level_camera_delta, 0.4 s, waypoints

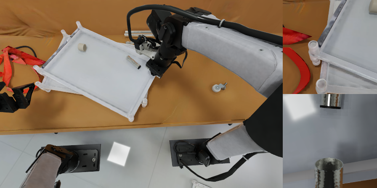R 70 458 275, -15 98 9, 63 2 78, 18. L -389 401 178, 6 54 84, 100 -1 -6, 91. Camera 567, 3 93 36, 100 -4 0

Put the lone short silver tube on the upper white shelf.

R431492514509488503482 L500500500500500500501
